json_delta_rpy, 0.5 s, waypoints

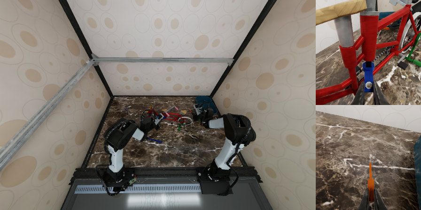R 475 -283 48, 81 29 -52, 36 -93 4, 9. L 379 18 89, 64 -72 -25, -77 -62 -17, 14. Camera -55 63 793, 65 -1 -76, -1 -100 1

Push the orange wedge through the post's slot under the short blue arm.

{"right": {"rotation": {"roll": 0.0, "pitch": 0.0, "yaw": -0.1}, "grip": 0.00}, "left": {"position": {"x": -0.9, "y": -1.9, "z": 9.2}, "rotation": {"roll": 0.0, "pitch": 0.1, "yaw": 0.0}, "grip": 0.00}}
